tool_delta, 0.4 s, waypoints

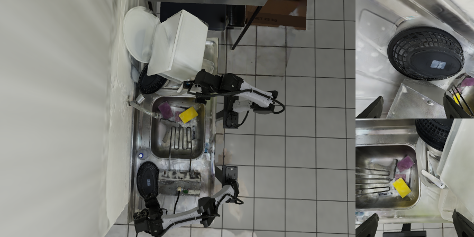R 86 1038 215, -49 87 4, 7 -1 100, 92. L -140 1231 -374, -19 94 27, -37 -32 87, 75. Camera 1480, 0 100 8, 100 0 0

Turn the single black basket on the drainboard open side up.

L514502533495501494499
